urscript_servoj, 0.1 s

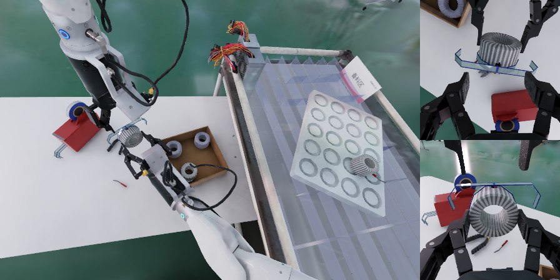R joints 29 -78 -57 71 49 -26 -129, 426 126 194, 79 60 -16, 60 -80 0, 62. L joints -126 76 104 -49 79 84 4, 454 145 248, 1 0 -100, -75 66 -1, 72. Camera 147 -4 717, 46 -18 -87, -9 -98 15
servoj([0.5042, -1.3549, -1.0034, 1.2436, 0.8570, -0.4584, -2.2489]) # right
rq_move(95) # right
servoj([-2.1991, 1.3301, 1.8175, -0.8623, 1.3706, 1.4640, 0.0646]) # left
rq_move(68) # left

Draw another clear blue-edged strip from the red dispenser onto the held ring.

rq_move(139) # right
servoj([-2.1974, 1.3260, 1.8045, -0.8685, 1.3799, 1.4714, 0.2579]) # left
rq_move(64) # left
